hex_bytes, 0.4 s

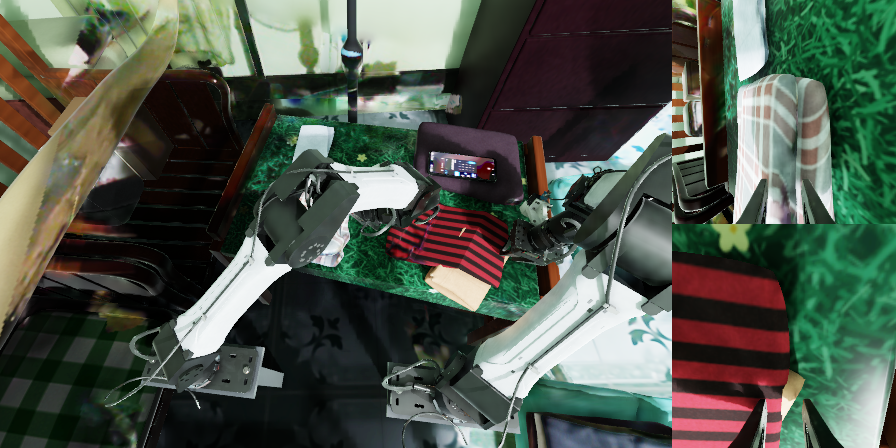R 357 655 278, -22 97 10, 92 23 -32, 27. L -8 629 408, -59 61 53, 63 76 -16, 26. Camera 686, -5 87 49, 100 5 0

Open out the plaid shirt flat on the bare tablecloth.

80581C5BD7DA7F5804A4B7F081F83B8008117F6CEA
